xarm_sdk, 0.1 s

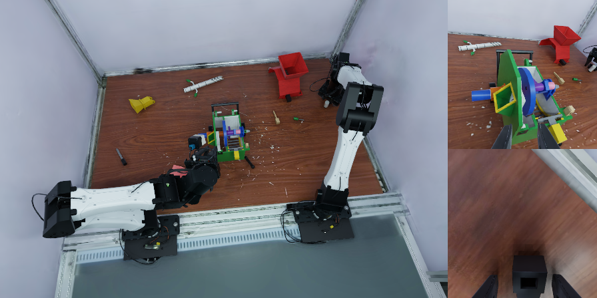R 471 -468 18, 18 -20 -96, -75 -66 0, 45. L 179 68 206, 89 -34 -31, -28 -93 23, 21. Camera -199 45 936, 46 -2 -89, -9 -100 -2
right.set_servo_cartesian([471.5, -468.4, 17.8, 180.0, -15.6, -48.6])
right.set_gripper_position(440)
left.set_servo_cartesian([179.5, 67.6, 206.1, 143.1, -67.4, 18.0])
left.set_gripper_position(203)

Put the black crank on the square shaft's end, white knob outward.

right.set_servo_cartesian([471.5, -468.3, 17.7, 180.1, -15.6, -48.5])
right.set_gripper_position(3)
left.set_servo_cartesian([179.5, 67.6, 206.0, 143.3, -67.4, 17.8])
left.set_gripper_position(205)
